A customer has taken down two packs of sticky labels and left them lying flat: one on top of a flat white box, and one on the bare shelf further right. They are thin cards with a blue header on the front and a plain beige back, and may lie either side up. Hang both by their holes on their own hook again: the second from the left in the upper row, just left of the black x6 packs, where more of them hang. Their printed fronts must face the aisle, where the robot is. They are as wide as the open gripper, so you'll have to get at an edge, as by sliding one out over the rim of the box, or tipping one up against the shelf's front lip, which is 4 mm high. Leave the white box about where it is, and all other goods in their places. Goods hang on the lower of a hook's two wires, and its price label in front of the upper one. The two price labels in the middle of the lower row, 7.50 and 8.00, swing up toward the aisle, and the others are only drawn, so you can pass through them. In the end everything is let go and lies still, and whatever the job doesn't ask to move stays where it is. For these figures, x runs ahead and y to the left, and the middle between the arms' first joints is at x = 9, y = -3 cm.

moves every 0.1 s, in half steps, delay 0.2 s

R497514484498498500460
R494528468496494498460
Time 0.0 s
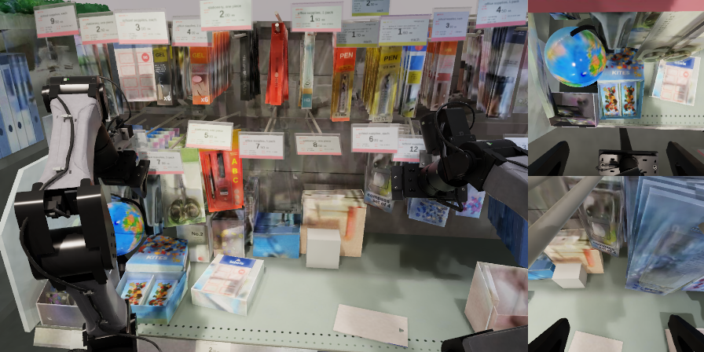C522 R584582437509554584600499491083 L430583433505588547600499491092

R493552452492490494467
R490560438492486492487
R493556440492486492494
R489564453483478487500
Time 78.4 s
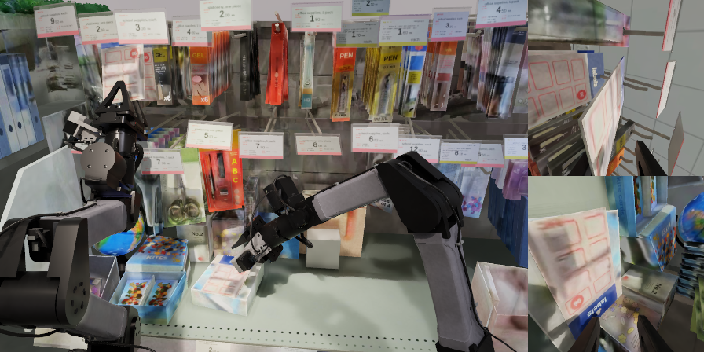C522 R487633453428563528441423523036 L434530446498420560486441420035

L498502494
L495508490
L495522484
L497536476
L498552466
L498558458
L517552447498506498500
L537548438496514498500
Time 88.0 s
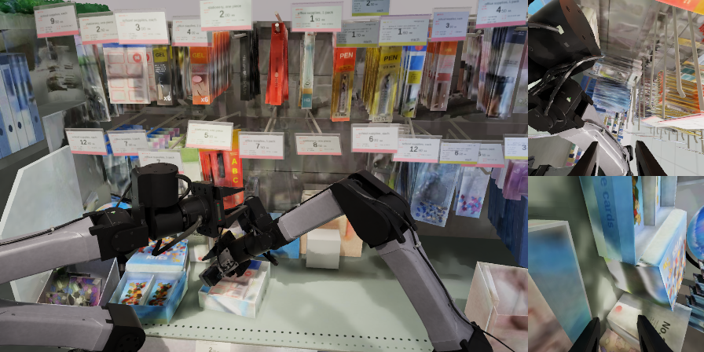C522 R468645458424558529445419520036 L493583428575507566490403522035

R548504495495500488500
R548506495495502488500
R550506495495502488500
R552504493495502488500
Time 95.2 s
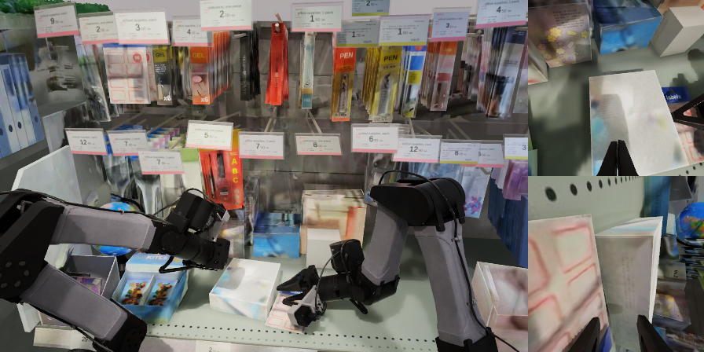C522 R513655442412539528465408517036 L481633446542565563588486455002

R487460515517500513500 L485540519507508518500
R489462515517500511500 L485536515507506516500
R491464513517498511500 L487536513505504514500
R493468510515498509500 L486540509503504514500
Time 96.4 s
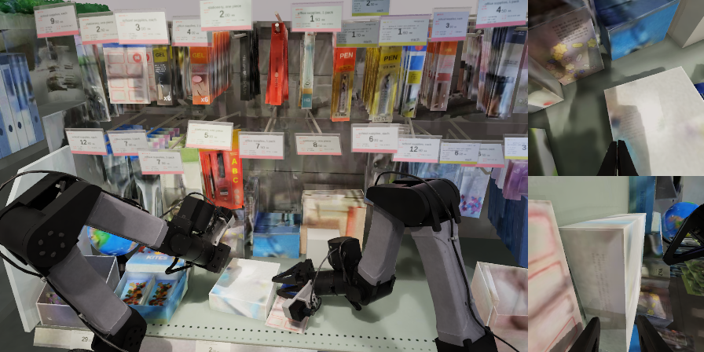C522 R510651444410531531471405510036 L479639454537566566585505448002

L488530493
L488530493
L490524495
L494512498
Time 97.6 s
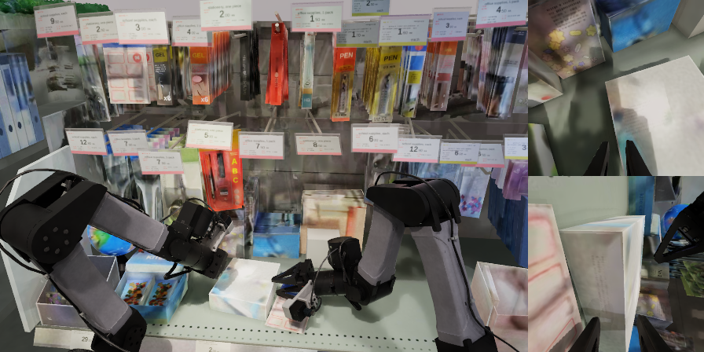C522 R510650444410531530471405510036 L477642453536567566585506448034

R484498497 L501468442489492487500
R484500503 L499482448481486481500
R484502509498506498500 L501488450475484475500
R481502513498506498500 L511476443472484464500
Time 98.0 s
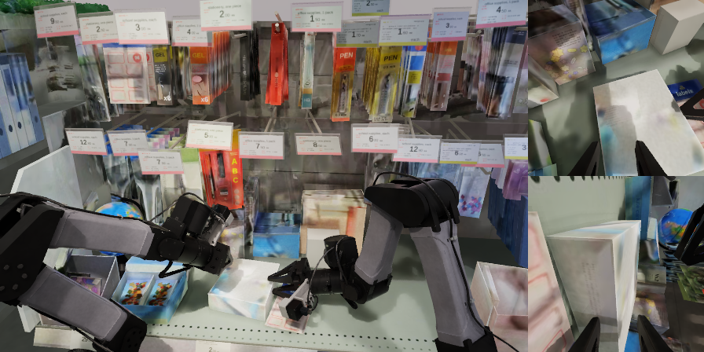C522 R507649444409530528471405508036 L480633446542562567586498448035

R479504513496506498500 L513462443472482458500
R479510513494508496500 L517460445469482454500
R479516513492508496500 L519460445467484454500
R479522513492508496500 L523454453469484452500
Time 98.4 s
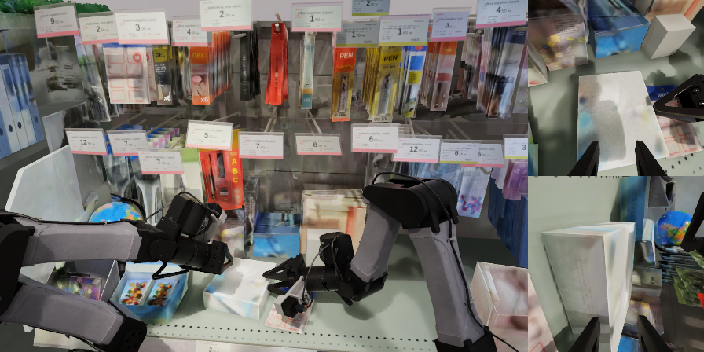C522 R504647445408528528472404505036 L481629439548560564587477456035

R479526513490508497500 L524448459469484452500
R481532513488508495500 L528440468471482450500
R483538511488508493500 L531434476471480450500
R484540509488508493500 L531430480473480449500
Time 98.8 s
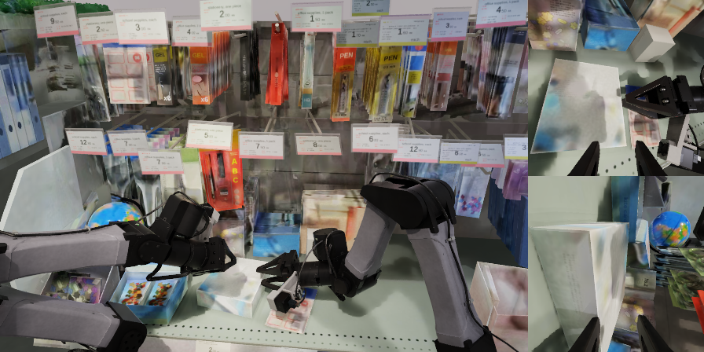C522 R500644446408526528474404503036 L484625433555557561583454468035

R488542509486510493500 L531428484473480447500
R492544506486510493500 L529426484473480447500
R494544506486510493500 L529424486475482447500
R496544506486508493500 L529416486475482445500
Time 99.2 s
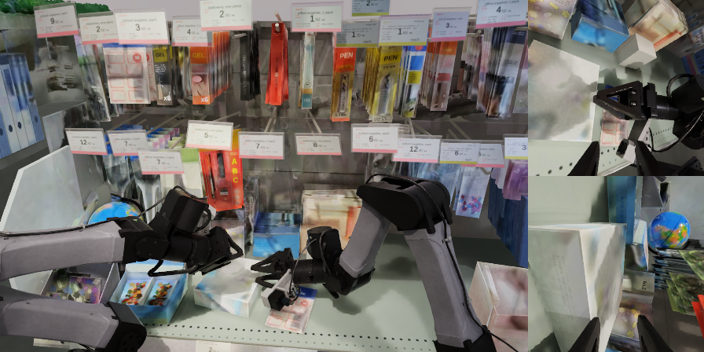C522 R497644447408526528474404503036 L489619431561553559573434483035

R496544506486508493500 L527412488477482443500
R500544504486508493500 L529408486477482443500
R502544502486508493500 L527406486477482443500
R502544500486508493500 L525404487475484443500
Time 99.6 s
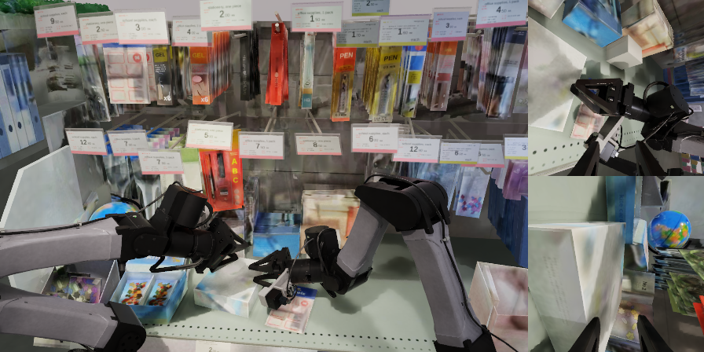C522 R496644448408526528474404503036 L492614429567548557559419499035

R502544500488508493500 L521404489475482443500
R502544500488508493500 L519406487475484443500
R504542500488508493500 L519410487477486445500
R508542498487506491500 L514420491481488455500
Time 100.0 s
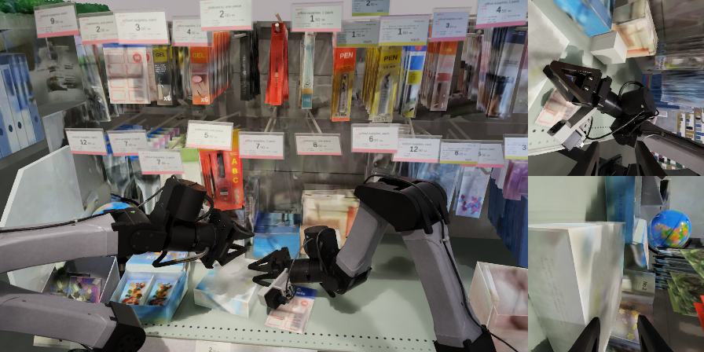C522 R495644449408526529475403504036 L497606426573540556537409517035

R510540497489506491500 L510422491484490459500
R510540495489504491500 L508424492486492463500
R510538497489504491500 L508426492488492467500
R510538495489504491500 L506432492492494470500
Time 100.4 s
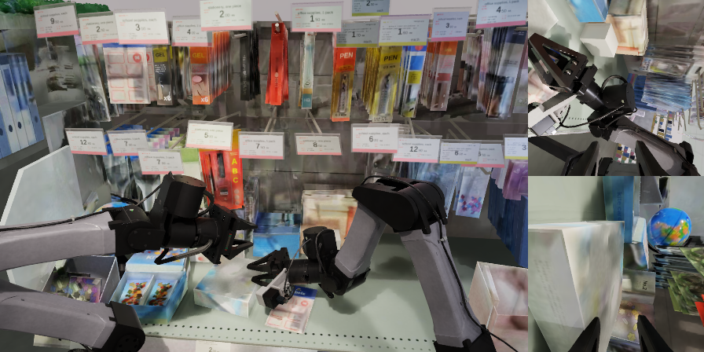C522 R495644449408525529475403505036 L498602425575536555525407527035

R510536495491504490500 L506434492494496472500
R510536497491504490500 L504436492494496472500
R510536495491504490500 L504438492495496474500
R510538495491504490500 L504436492497496476500
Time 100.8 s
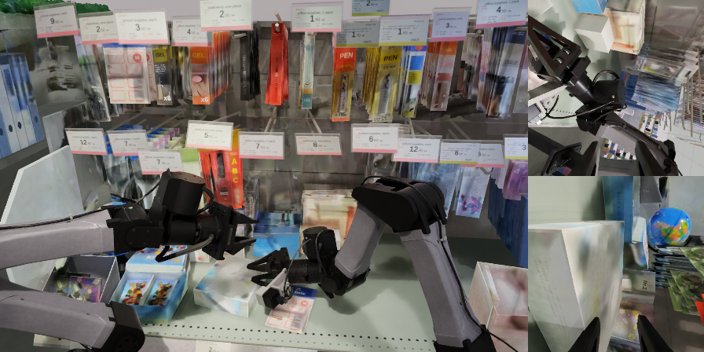C522 R495644449408525529475403505036 L499600424577533555517407533035

R510538495491504490500 L502438494497496476500
R510538495491504490500 L500442496501496480500
R510538495491504488500 L500446496501498482500
R510538495489504489500 L500448496503498484500
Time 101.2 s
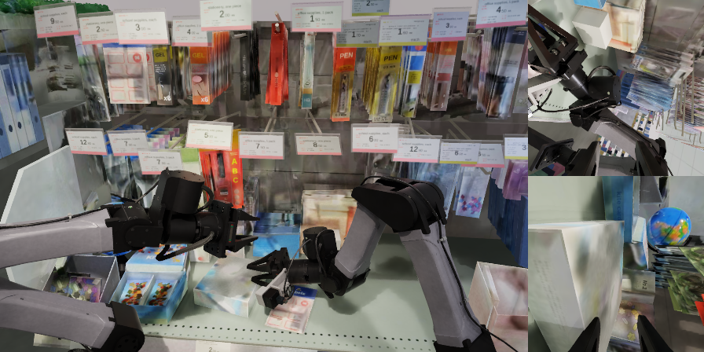C522 R495644449408525529475403505036 L500598424578532555512408536035

R510538495491504490500 L500448496503498486500
R510536495491504490500 L498448496505498486500
R510536495491504490500 L498456496505498488500
R510538495489504491500 L498476498504500494500
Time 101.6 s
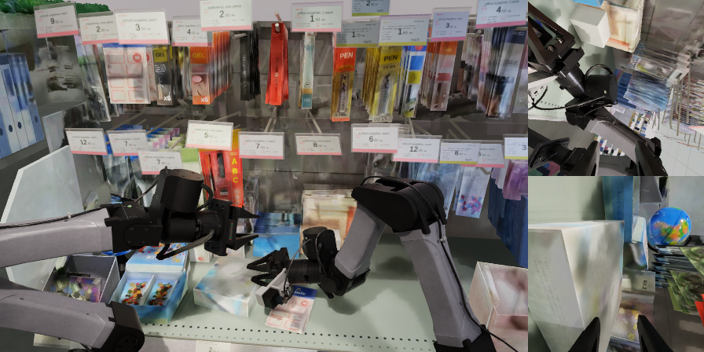C522 R495644449408525529475403505036 L500595424578528555508407536035

R510538495489504489500 L500492500
R510538495491504488500
R510536495491504490500
R510536495491504490500
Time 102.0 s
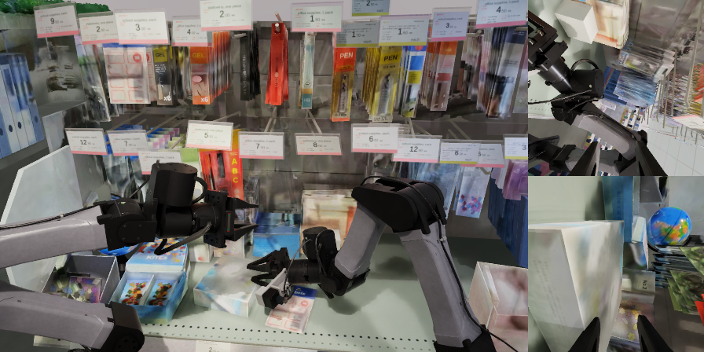C522 R495644449408525530475403505036 L499590423579524556504406534035

R510536495491504490500
R504520498491504490500
R498502500491504490500
R500486500491502490500
R502472498491502490500
R506460496492502492500
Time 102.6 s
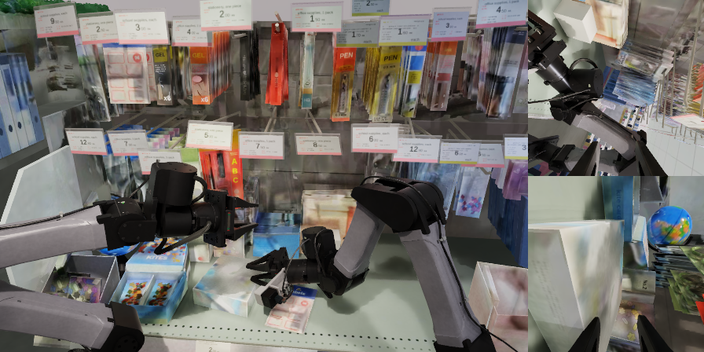C522 R494644449408526530474404506036 L499590423579524556504406534035

R506450494496500494500
R504444496
R500438498
R496438502508498506500
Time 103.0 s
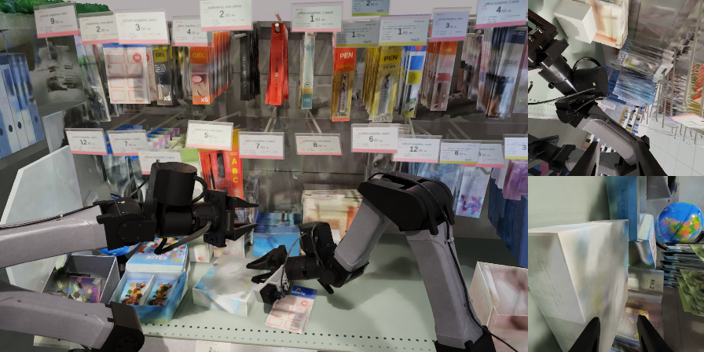C522 R495644449411534529468406514036 L499590423579524556504406534035

R494438504510498507500
R494438504513498509500
R494438504513498509500
R492436502513496509500
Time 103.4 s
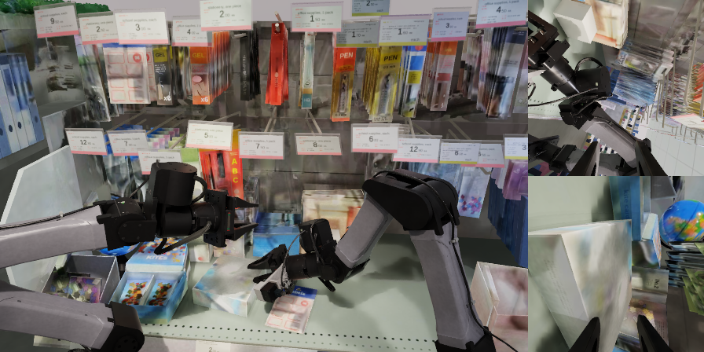C522 R496644448412537529466407516036 L499590423579524556504406534035

R492436502513496511500
R492440504513496511500
R492454504511496509500
R494472502506498506500
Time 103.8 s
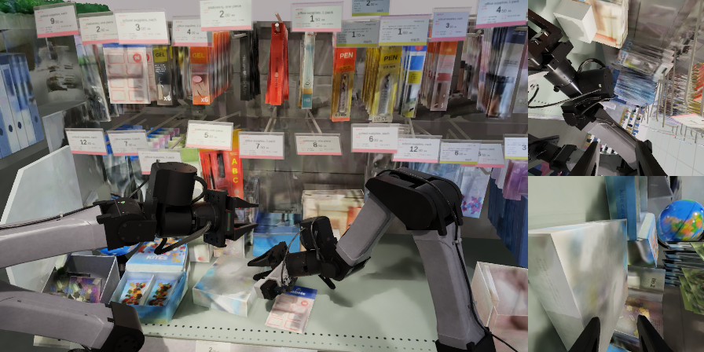C522 R495640449411535530468406514036 L500590423580524556504406534035

R496486498504498504500
R498492498
R498494498
R498494498
